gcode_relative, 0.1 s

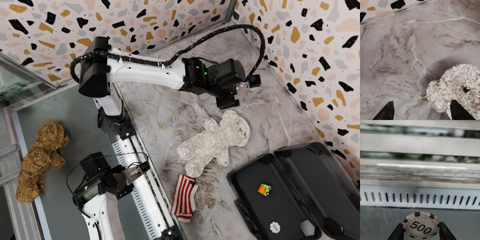R -63 39 59, -1 0 -100, 5 -100 0, 39. L 446 120 170, 65 -26 -72, -38 -93 0, 60. Camera 155 0 750, 11 22 -97, 89 -45 0

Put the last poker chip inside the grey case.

T1 G91 G1 X-0.1 Y0.0 Z-0.3 A0.0 B0.0 C0.0 S35.4
T2 G91 G1 X0.0 Y0.0 Z0.0 A0.0 B0.0 C0.0 S60.3
